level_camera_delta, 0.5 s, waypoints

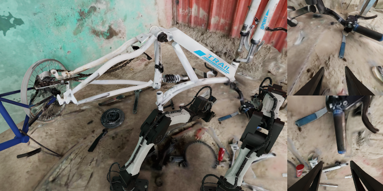R 511 831 542, 9 99 15, 99 -7 -8, 66. L 303 875 653, 71 58 40, 53 -7 -85, 48. Camera 964, -10 71 70, 99 13 0

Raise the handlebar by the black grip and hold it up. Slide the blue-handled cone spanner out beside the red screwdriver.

R523523513480487510501 L545521504507529500499
